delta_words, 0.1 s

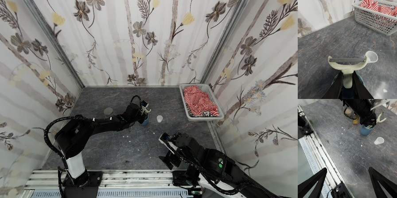R 94 612 168, -55 75 38, 58 1 82, 95. L -22 714 447, 56 57 60, 74 -1 -68, 21. Camera 804, 1 77 63, 100 -1 0

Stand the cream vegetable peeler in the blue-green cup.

R right 0 tipaway 0 open 1 L right 0 close 4
